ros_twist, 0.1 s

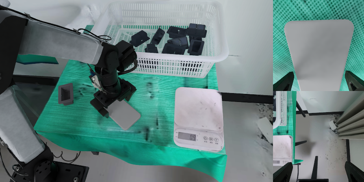R 275 -354 313, 45 0 -89, -1 -100 0, 92. L 249 174 14, -2 1 -100, 81 -59 -2, 92. Camera -79 -7 565, 58 18 -79, 18 -98 -9

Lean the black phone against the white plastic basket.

right_twist: {linear: {x: 0.000, y: 0.000, z: 0.000}, angular: {x: 0.00, y: 0.00, z: 0.00}}
right_gripper: {position: 0.092}
left_twist: {linear: {x: 0.000, y: 0.000, z: 0.000}, angular: {x: 0.02, y: -0.03, z: -0.02}}
left_gripper: {position: 0.087}
